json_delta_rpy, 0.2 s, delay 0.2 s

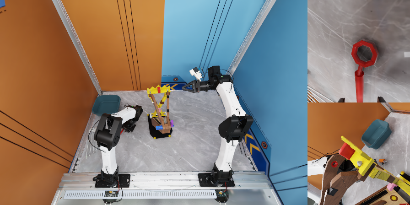R 435 -130 339, 13 96 -26, 60 -28 -75, 38. L 320 283 37, 0 54 -84, -36 -79 -50, 33. Camera -129 51 876, 64 1 -76, 0 -100 -1

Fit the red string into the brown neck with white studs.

{"left": {"position": {"x": 0.5, "y": 1.7, "z": -3.2}, "grip": 0.35}}
